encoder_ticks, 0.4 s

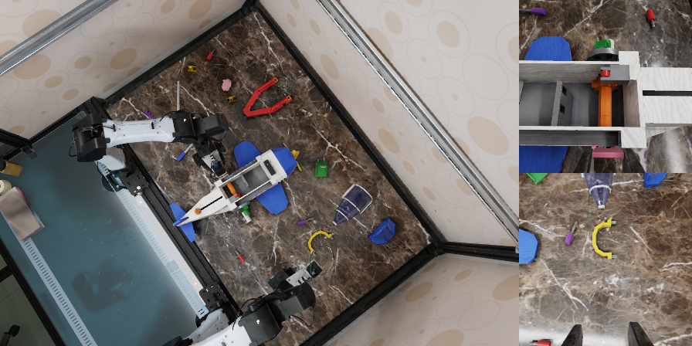R joints -7 66 73 -64 -6 -12, 274 -326 258, 52 5 -85, 9 -100 0, 33. L joints -22 93 64 -44 42 65, 269 72 145, -5 -70 -71, -100 8 0, 21. Camera 262 -157 1346, 9 12 -99, 81 -59 0
1968,2797,2874,1315,1984,1908,33,1792,3105,2777,1552,2525,2784,21

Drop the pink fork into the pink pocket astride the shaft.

1968,2797,2874,1315,1984,1908,33,1795,3117,2751,1588,2526,2788,0
